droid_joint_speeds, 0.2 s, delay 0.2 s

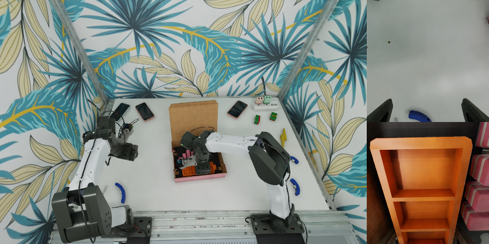R joints 51 117 84 -56 2 -44, 244 -14 29, 1 -1 -100, 100 8 1, 62. L joints 10 74 58 -56 10 22, 275 321 139, 31 -12 -94, -25 -97 4, 84. Camera -128 65 859, 62 0 -78, -2 -100 -2

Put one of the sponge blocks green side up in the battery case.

[0.01, -0.12, 0.28, -0.41, 0.00, 0.01, 0.34, 0.03, 0.79, 0.62, 0.04, -0.03, 0.09, 0.20]
